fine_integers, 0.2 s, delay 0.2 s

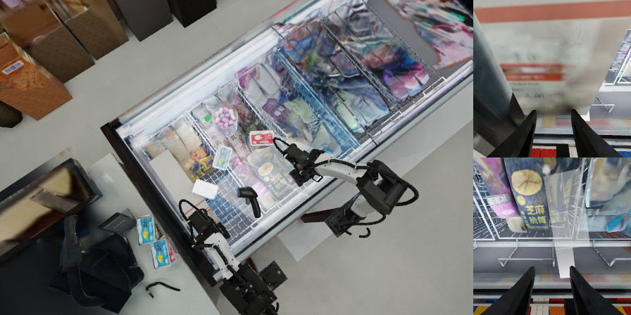R 231 -168 407, -5 0 -100, -1 -100 0, 51. L 243 254 409, -4 2 -100, -1 -100 -2, 49. Camera 229 166 1620, 18 -14 -97, -60 -80 0
23105,-16806,40682,-31400,100,806,5053,24315,25388,40852,-31174,186,670,4931

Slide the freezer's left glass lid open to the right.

24229,-19928,38466,-31397,-61,-14,5007,25142,22064,38536,-31415,-59,-26,4989
